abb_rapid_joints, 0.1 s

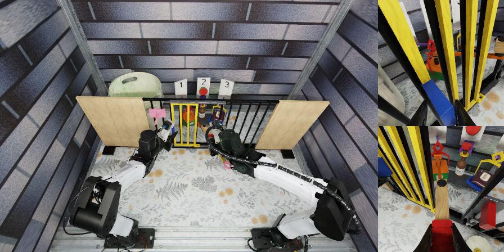R joints 44 83 60 -7 18 9, 358 -39 219, 81 35 -48, 40 -92 1, 23. L joints -16 83 40 30 16 14, 412 139 199, 83 -52 -21, -55 -81 -19, 34. Camera -128 70 886, 64 -1 -77, 0 -100 1
T_ROB_R: MoveAbsJ [43.7,82.6,60.3,-6.9,18.0,8.6], vmax, fine, tool0;
T_ROB_R: g_MoveTo 23.0;
T_ROB_L: MoveAbsJ [-15.9,82.8,40.3,30.3,15.5,14.1], vmax, fine, tool0;
T_ROB_L: g_MoveTo 34.4;

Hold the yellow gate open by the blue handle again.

T_ROB_R: MoveAbsJ [43.7,82.6,60.5,-6.8,18.3,8.5], vmax, fine, tool0;
T_ROB_R: g_MoveTo 0.0;
T_ROB_L: MoveAbsJ [-15.7,82.4,40.5,30.7,14.2,14.1], vmax, fine, tool0;
T_ROB_L: g_MoveTo 33.5;
